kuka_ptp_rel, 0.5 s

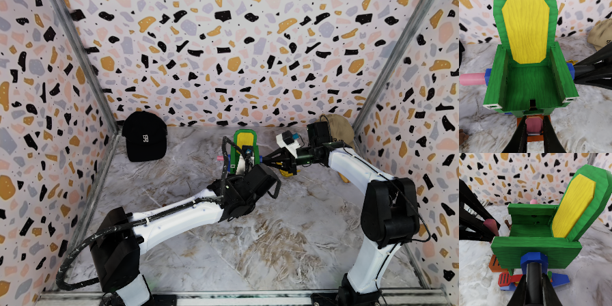R joints 9 108 82 -30 -72 -53, 387 -83 216, 4 96 -26, 100 -4 1, 13. L joints -57 95 78 -30 -40 -35, 322 -2 225, 83 -10 -54, -11 -99 3, 15. Camera -139 70 867, 65 -3 -76, -2 -100 3

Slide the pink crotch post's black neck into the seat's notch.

R: GRIP(0.0)
L: PTP_REL {A1 0.12, A2 -0.20, A3 -0.48, A4 0.53, A5 0.07, A6 0.49}
L: GRIP(0.0)
